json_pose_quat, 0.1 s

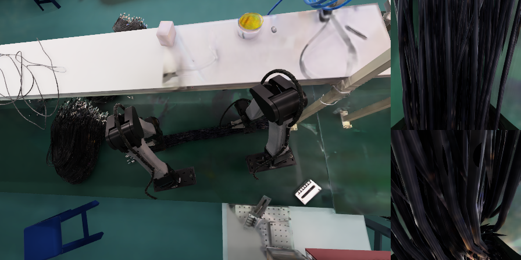R 220 -215 35, 11 -18 -98, 99 -7 12, 71. L 223 331 27, -4 30 -95, 100 7 -2, 74. Camera 4 12 942, 27 8 -96, -19 -97 -14
{"right": {"position": [0.220, -0.215, 0.035], "rotation": [0.104, 0.733, 0.672, -0.021], "gripper": 0.071}, "left": {"position": [0.223, 0.331, 0.027], "rotation": [0.117, -0.675, -0.722, -0.099], "gripper": 0.074}}

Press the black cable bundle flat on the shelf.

{"right": {"position": [0.209, -0.208, 0.072], "rotation": [0.099, 0.731, 0.674, -0.029], "gripper": 0.030}, "left": {"position": [0.228, 0.338, 0.066], "rotation": [0.113, -0.675, -0.721, -0.105], "gripper": 0.034}}
